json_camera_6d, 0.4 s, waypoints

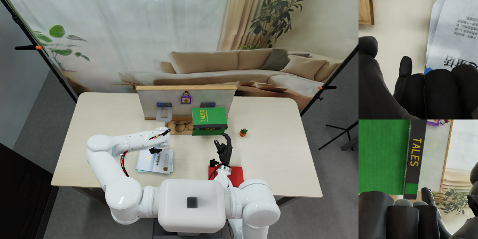R 215 109 1214, -50 -85 -13, -61 46 -65, 63, tips -26 -113 202, -22 -190 198, -20 -127 109, -5 -129 101, 11 -124 92. L -111 137 1338, 34 -26 90, -49 77 40, 37, tips -29 113 191, -29 158 187, -34 122 110, -15 126 104, -3 128 97. Camera 1277, -2 -52 -85
{"right": {"position": [0.215, 0.109, 1.214], "rotation": [-0.612, 0.247, 0.752, -0.609, 0.459, -0.647], "gripper": 0.063, "thumb": [-0.026, -0.113, 0.202], "index": [-0.022, -0.190, 0.198], "middle": [-0.020, -0.127, 0.109], "ring": [-0.005, -0.129, 0.101], "little": [0.011, -0.124, 0.092]}, "left": {"position": [-0.111, 0.137, 1.338], "rotation": [0.802, 0.581, -0.140, -0.489, 0.772, 0.405], "gripper": 0.037, "thumb": [-0.029, 0.113, 0.191], "index": [-0.029, 0.158, 0.187], "middle": [-0.034, 0.122, 0.110], "ring": [-0.015, 0.126, 0.104], "little": [-0.003, 0.128, 0.097]}}

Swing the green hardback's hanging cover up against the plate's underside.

{"right": {"position": [0.212, 0.114, 1.219], "rotation": [-0.802, 0.270, 0.532, -0.442, 0.331, -0.834], "gripper": 0.068, "thumb": [-0.027, -0.112, 0.202], "index": [-0.023, -0.191, 0.198], "middle": [-0.020, -0.127, 0.109], "ring": [-0.005, -0.129, 0.101], "little": [0.011, -0.124, 0.092]}, "left": {"position": [-0.112, 0.137, 1.338], "rotation": [0.802, 0.581, -0.137, -0.490, 0.772, 0.405], "gripper": 0.040, "thumb": [-0.029, 0.113, 0.191], "index": [-0.028, 0.157, 0.186], "middle": [-0.034, 0.122, 0.110], "ring": [-0.015, 0.126, 0.104], "little": [-0.003, 0.128, 0.097]}}
